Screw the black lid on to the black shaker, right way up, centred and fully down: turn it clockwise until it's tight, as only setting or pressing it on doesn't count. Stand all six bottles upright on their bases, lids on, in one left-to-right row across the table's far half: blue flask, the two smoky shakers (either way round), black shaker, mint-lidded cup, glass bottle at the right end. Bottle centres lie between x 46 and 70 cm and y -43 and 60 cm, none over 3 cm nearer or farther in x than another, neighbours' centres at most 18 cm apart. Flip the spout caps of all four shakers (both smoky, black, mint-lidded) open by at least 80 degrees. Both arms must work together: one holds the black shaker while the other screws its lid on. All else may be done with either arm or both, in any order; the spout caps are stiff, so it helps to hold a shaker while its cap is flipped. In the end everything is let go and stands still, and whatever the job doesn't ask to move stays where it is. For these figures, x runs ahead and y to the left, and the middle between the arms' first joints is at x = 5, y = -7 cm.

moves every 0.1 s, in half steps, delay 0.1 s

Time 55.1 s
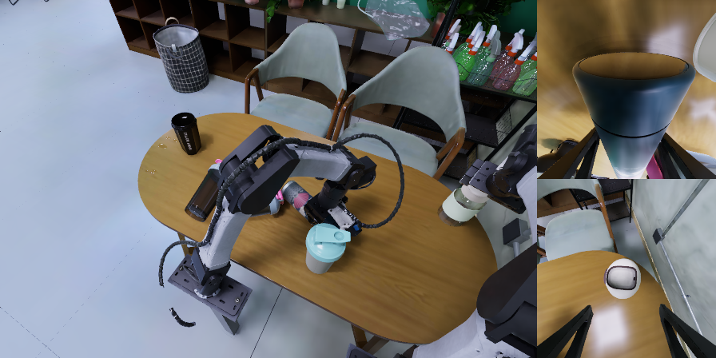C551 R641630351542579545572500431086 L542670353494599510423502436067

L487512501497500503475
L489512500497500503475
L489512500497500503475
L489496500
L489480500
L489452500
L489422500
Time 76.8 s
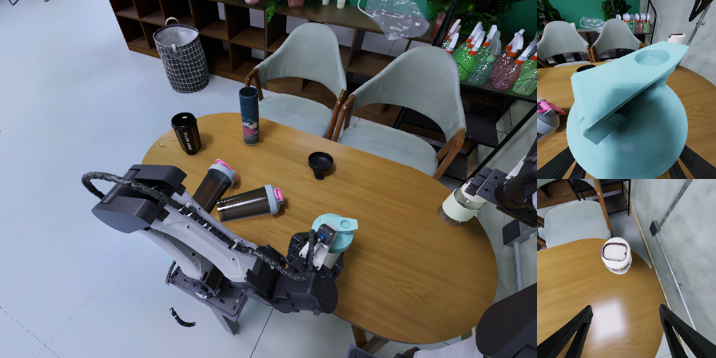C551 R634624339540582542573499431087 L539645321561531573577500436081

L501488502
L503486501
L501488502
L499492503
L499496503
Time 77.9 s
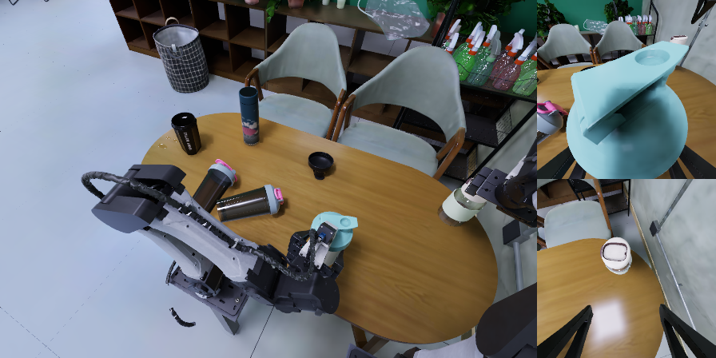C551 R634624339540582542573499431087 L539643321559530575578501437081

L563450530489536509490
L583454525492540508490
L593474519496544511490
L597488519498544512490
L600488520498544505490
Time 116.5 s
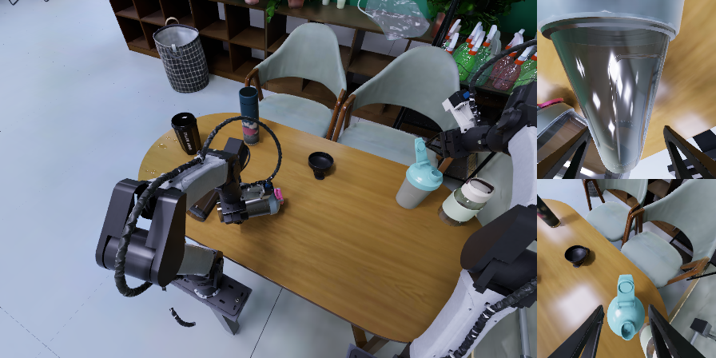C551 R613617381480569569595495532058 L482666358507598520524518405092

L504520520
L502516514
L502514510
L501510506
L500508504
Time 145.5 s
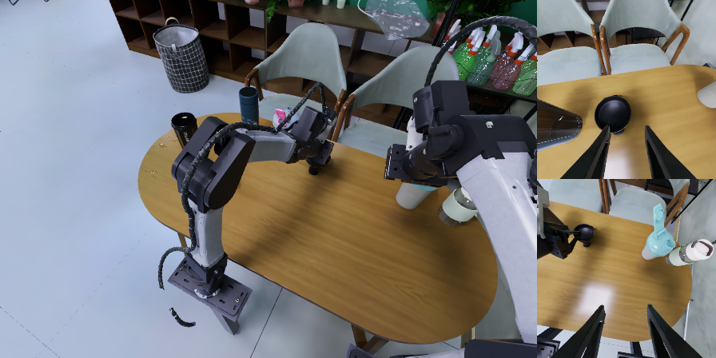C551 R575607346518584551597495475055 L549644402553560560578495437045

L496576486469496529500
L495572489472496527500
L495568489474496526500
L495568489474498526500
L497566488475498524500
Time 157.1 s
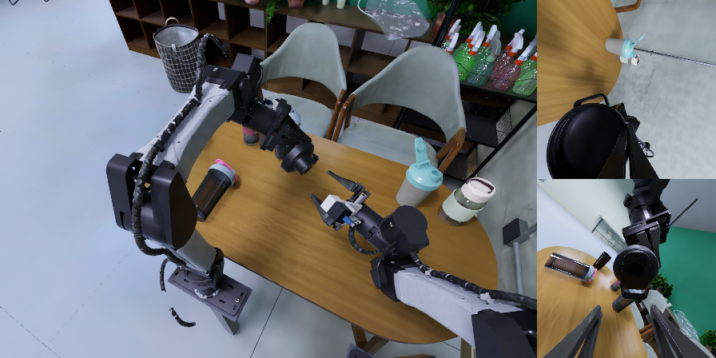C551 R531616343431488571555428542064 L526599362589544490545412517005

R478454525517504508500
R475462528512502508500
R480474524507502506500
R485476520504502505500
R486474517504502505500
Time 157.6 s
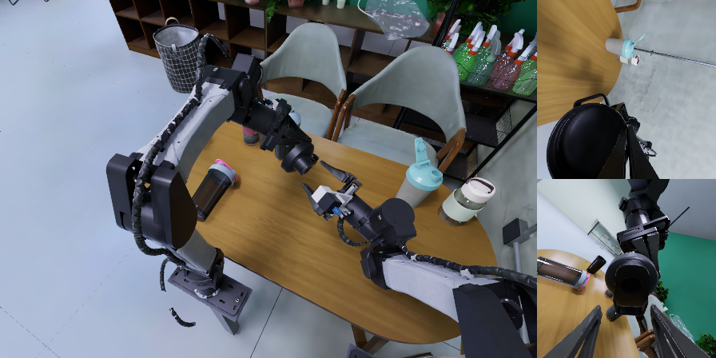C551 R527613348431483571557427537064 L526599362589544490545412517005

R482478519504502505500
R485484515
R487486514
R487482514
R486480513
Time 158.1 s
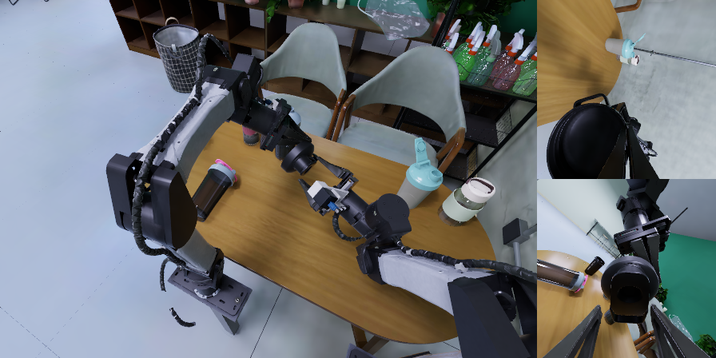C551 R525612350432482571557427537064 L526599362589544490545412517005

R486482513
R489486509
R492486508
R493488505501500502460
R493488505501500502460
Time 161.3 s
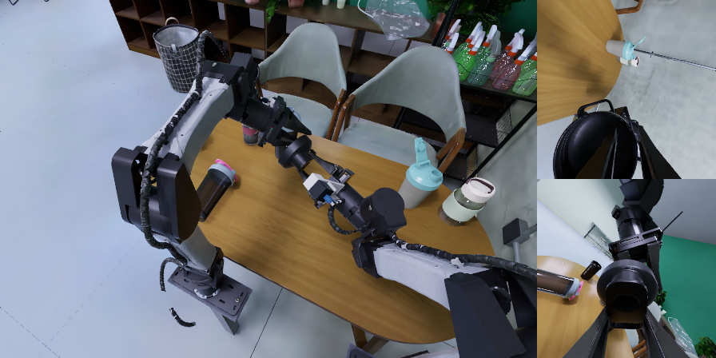C551 R523608352432478570559428535041 L524599365589544490545413519029

R555498500471520478490 L431488547536498502540
R562498502466524476490 L432496538547498504525
R564512507458526474490 L429510537554494503516
R564528507451528473490 L424522541557490506500
R551542506456522478490 L439516531548492505500
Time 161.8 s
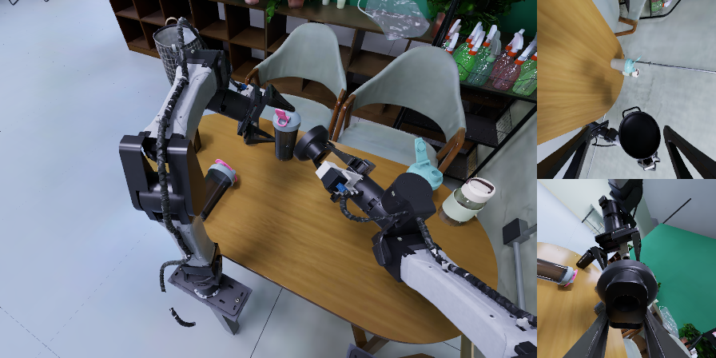C551 R531599350439491579555423534041 L510600377590544502544410508092

R550544500456520480490 L439514535551490508500
R554542494456520480490 L436518539552488510500
R552530490461520480490 L434522539548488510500
R554514483465522480490 L429524544549486512500
R554514479465520480490 L426526545551486513500
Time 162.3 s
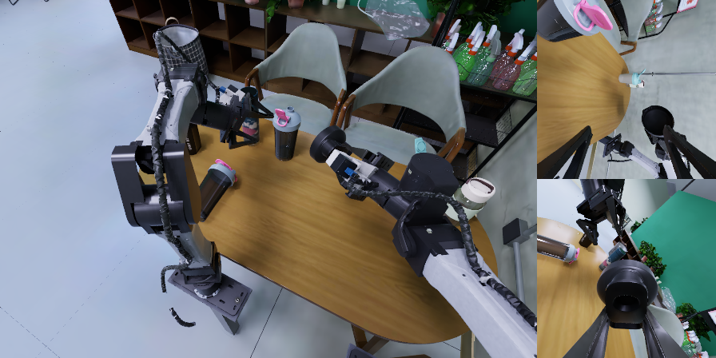C551 R540600351449513585550424542041 L499606381588543518545411495092

R558518477463520481490 L425528543549484514500
R561518474463522479490 L422526542550484515500
R559520470463520479490 L421524545550484515500
R557518466463520479490 L418526546551484517500
R558516464463520479490 L418528546551484517500
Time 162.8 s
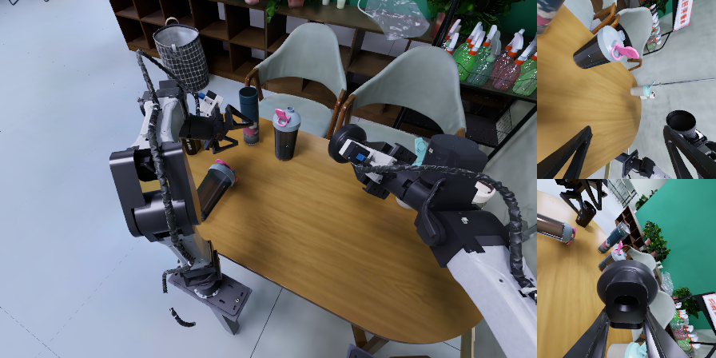C551 R550597350463531588547425546041 L485615387583542536550415485092

R557516460463520479490 L419526544551486517500
R559518459463520479490 L417524545549486518500
R545528468468514486490 L437508536542492517500
R545532468465514485490 L438512538540492517500
R546532465463516485490 L432522538539490516500
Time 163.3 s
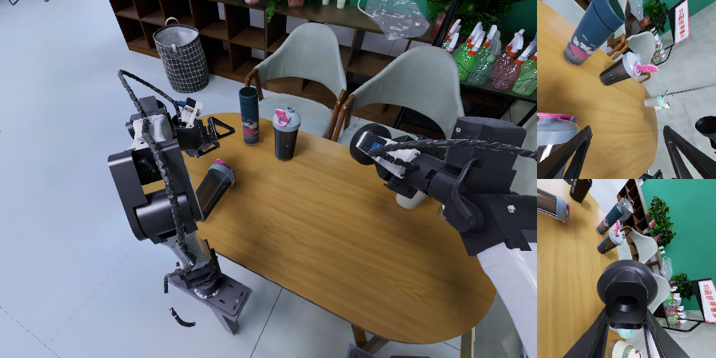C551 R558593346476543587545425549041 L473623392576539551556421476092

R553520462464518483490 L418538542539486516500
R542518467472514486490 L434526535532490514500
R542520462469514485490 L435520537534492518500
R546524460465516485490 L430518539539492520500
R555518457464518483490 L414532539539488520500
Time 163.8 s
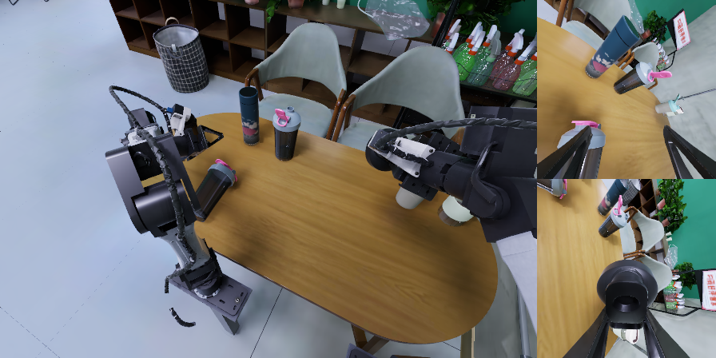C551 R565593342488555582543428555041 L463630396571535561561427470092

R544518461470514487490 L433526531531490517500
R544522455468514487490 L434522533533492521500
R545522452466514486490 L428520535538492523500
R555516450462518484490 L414532537541490524500
R541518458468514487490 L430526530531490521500
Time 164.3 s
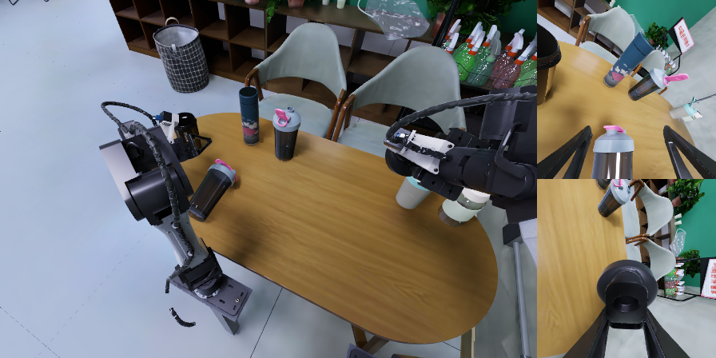C551 R575590338502566575541431559041 L451638400565529570568436464092

R524524464475508493490 L433522531534492522500
R511532469480504498490 L427518534538492527500
R507528475482502499490 L413530535540490526500
R505524481485502500490 L409540537541488528500
R505522481487502501490 L410536539544490531500
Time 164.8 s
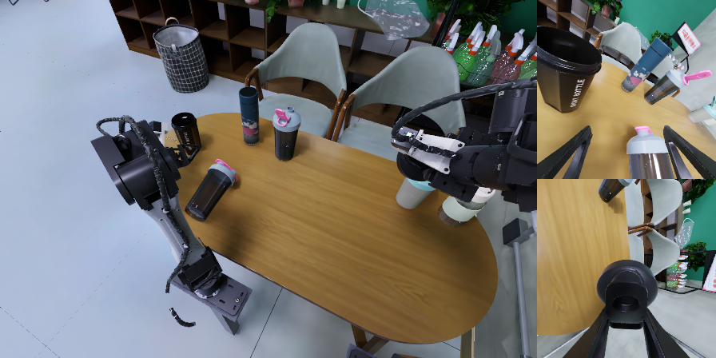C551 R578590336508570570541433562041 L441646404559524577573445460092

R503516486489502500490 L422524536542492532500
R502510490494500501490 L422518536543492534500
R500506496 L424510537543492534500
L429506537540492533500
L433500537539492531500
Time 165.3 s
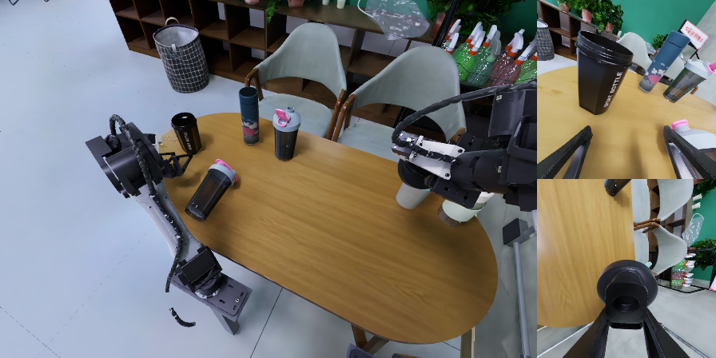C551 R579593333509575566541437566041 L430659409554516583581462455092

L442492536539492531500
L447490534537492530500
L453488527533492525500
L459482520527492521500
L463482520526492519500
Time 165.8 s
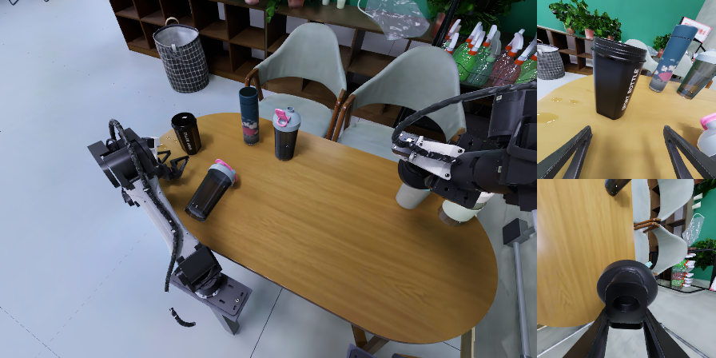C551 R579593333509575566541437566041 L425663413552508585584477451092

L467484521526492519500
L469490524526492519500
L474492524526492519500
L476490526526492519500
L475486522521492517500
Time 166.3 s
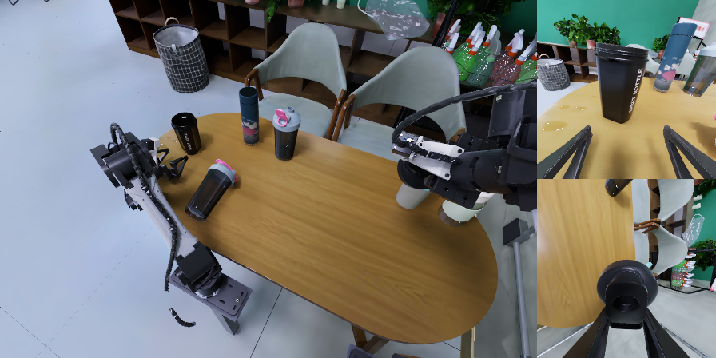C551 R579593333508575566541437566041 L423664415551503586585487450092

L477484517517492514500
L478482514514492512500
L477486512511492510500
L479490511508492509500
L479492511508492508500
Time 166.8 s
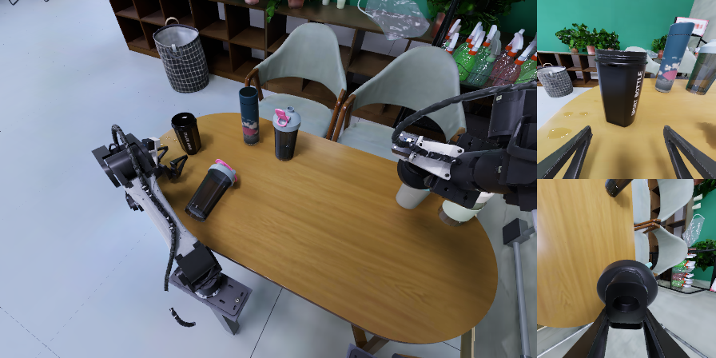C551 R579593333508575566541437566041 L423663416551500586586493449092

L481494511507492506500
L485498506504492505500
L491498504503494501500
L494498501
hold
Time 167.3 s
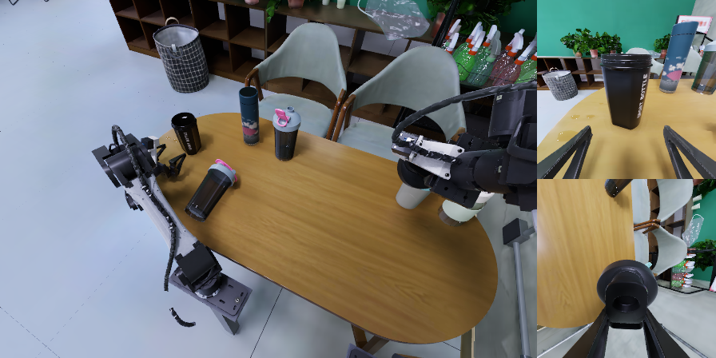C551 R579593334508574566541437566041 L421662418549499587587498451092

hold
hold
hold
L514504527
L527504554
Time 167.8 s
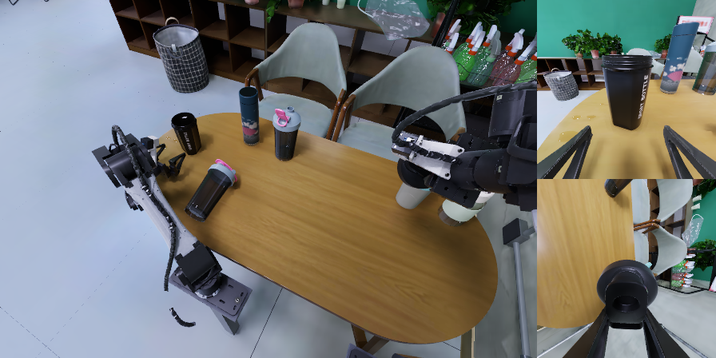C551 R579593334508574566541437566041 L421662418548499588588498452092

L530502563
L534506564
L525510557
L515514546495496498500
L510514537495496498500
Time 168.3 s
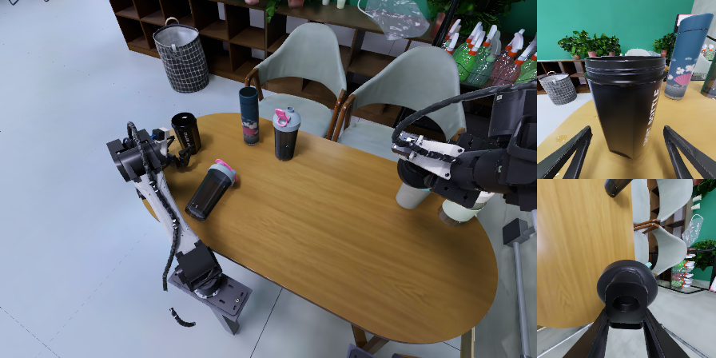C551 R579593334508574566541437566041 L427662429550498587587500450092

L509512526495498498500
L508510523
L507508517
L506508513
L503506507
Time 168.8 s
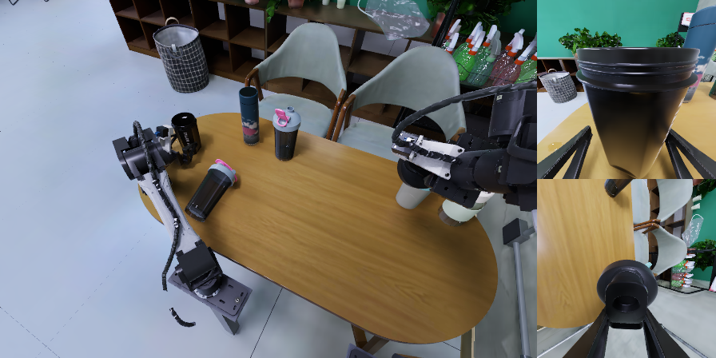C551 R579593334508574566541437566041 L428663433549498587587498451092

L504506505
L504504505498500501460
L504504505498500501460
L503504503498500501472
L503504503498500501472
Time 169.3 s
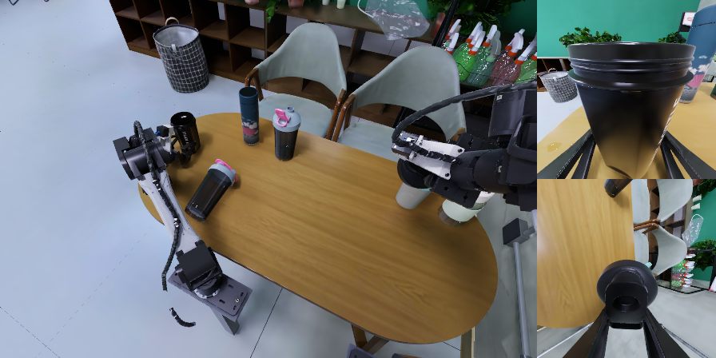C551 R579593334508574566541437566041 L428664434548499588588498452077

L503504503498500501472
L503488501
L503472501
L502444499
L502416499
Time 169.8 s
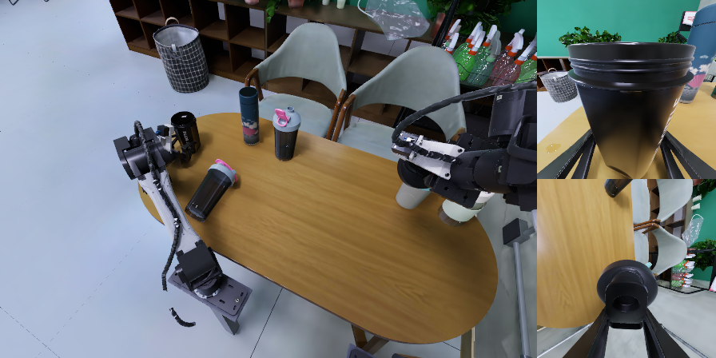C551 R579593334508574566541437566041 L428664434548500588588497452077

L501418497
L499426498509502505490
L498452496508502503490
L500468496506500504490
L498466496508500503490
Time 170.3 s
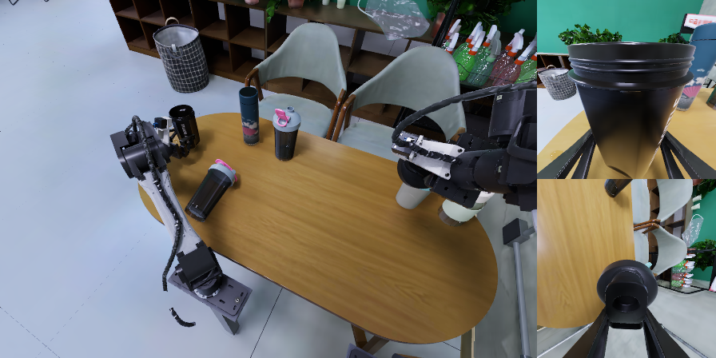C551 R579593334508574566541437566041 L429657435548502588588494452077

L498464496509500505490
L500464496509500505490
L498466496509500505490
L499474498508500503490
L499488498
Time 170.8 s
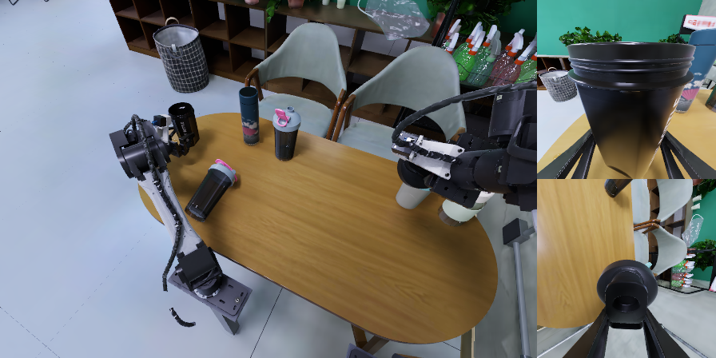C551 R579593334508574566541437566041 L429654434548500588588496452077

hold
hold
L500504500
L500506500
L500506500
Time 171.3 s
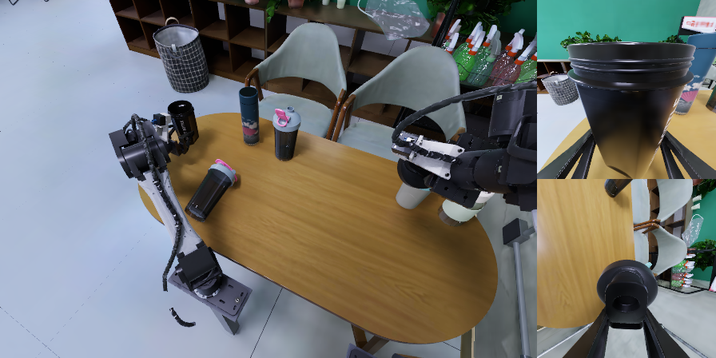C551 R579593334508574566541437566041 L429652434548499588588498452077

L502506499
L500506500
L502506499
L500506500
L500506500
L521486489499512498490
L545468478500522496490
L556456474499528494490
L568444466503528497490
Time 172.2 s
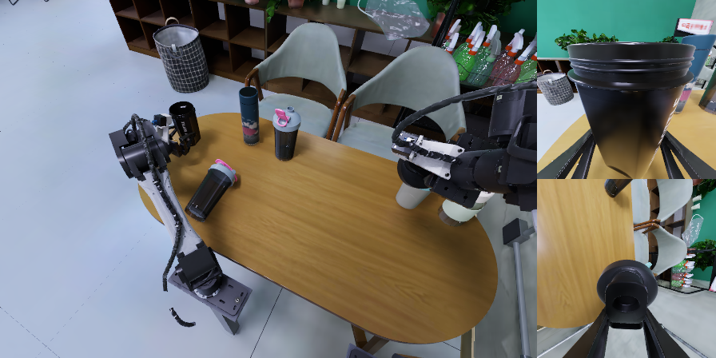C551 R579593334508574566541437566041 L431652433552499585585495448077

L580440463506526498490
L588448457504524500490
L566460467504518500490
L563466469504516500490
L564468466504514500490
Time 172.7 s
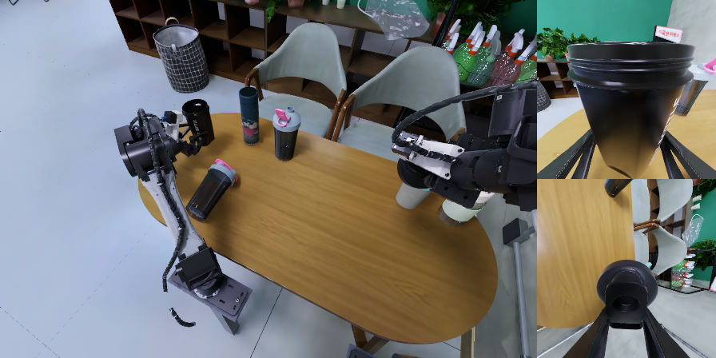C551 R579593334508574566541437566041 L445645426565497576576494435077

L575470457504514500490
L563468469505512502490
L561466469507512501490
L562470467505512502490
L573476458504512500490
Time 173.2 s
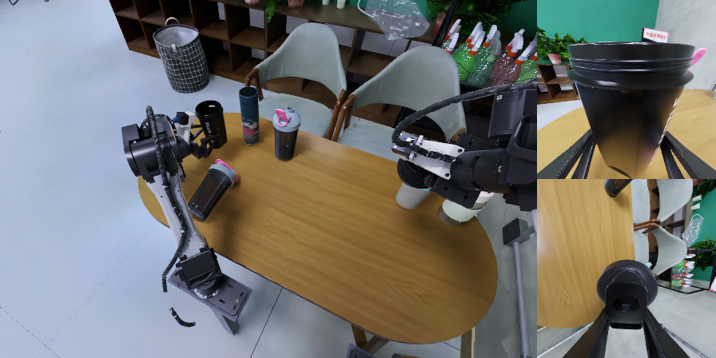C551 R579593334508574566541437566041 L457642420571496571571493429077

L560476468504510500490
L559476466505510502490
L559478466504510500490
L571480456504512500490
L556480469505508502490
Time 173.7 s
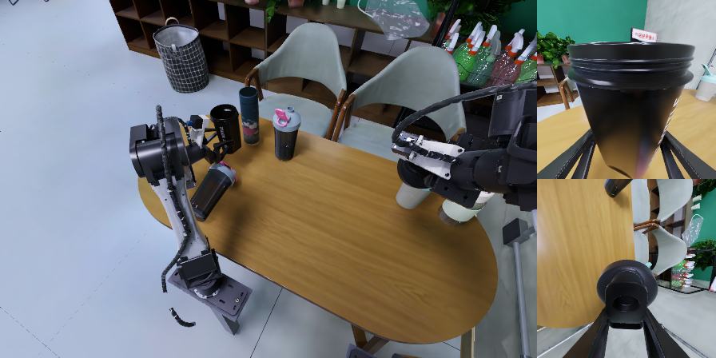C551 R579593334508574566541437566041 L471640411577496563563493423077

L556482467504508500490
L557482466504508500490
L569486459504510500490
L555486470504508500490
L553486471506508499490
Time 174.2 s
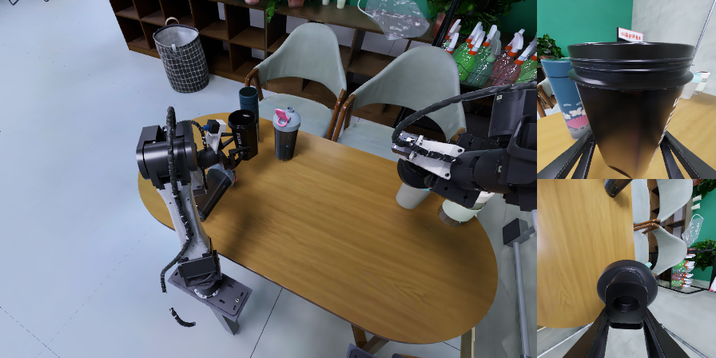C551 R579593334508574566541437566041 L485639402584495555554493416077

L555486470504508500490
L566488461504510500490
L554486468504508500490
L550488470504506500490
L554492468504508500490
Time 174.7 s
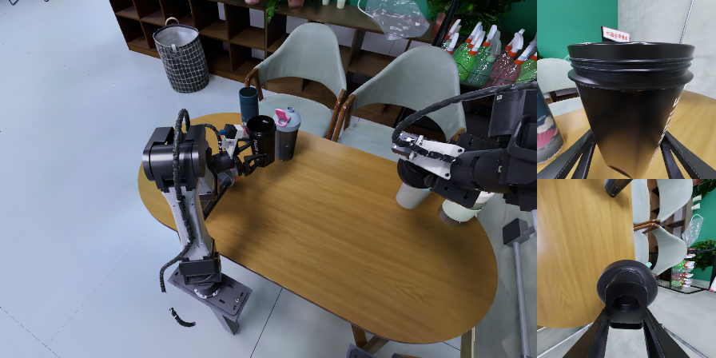C551 R579593334508574566541437566041 L498638394589495545545494411077

L564494461504510500490
L553492471506508499490
L550492470506508499490
L554492468506508499490
L566494461504512500490
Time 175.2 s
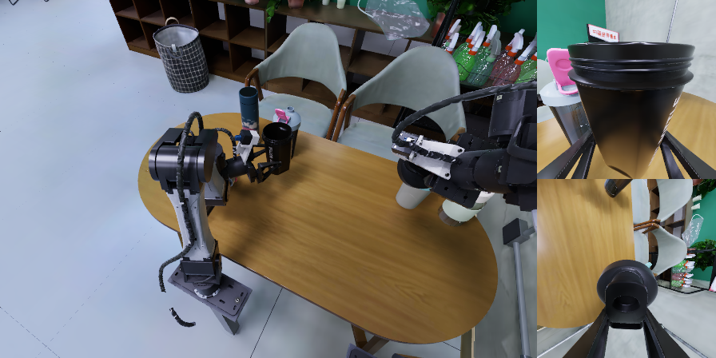C551 R579593334508574566541437566041 L509638387593494536536494407077

L552492469506510499490
L548494470506508499490
L554496468506510499490
L565500459504514500490
L551498467504510500490
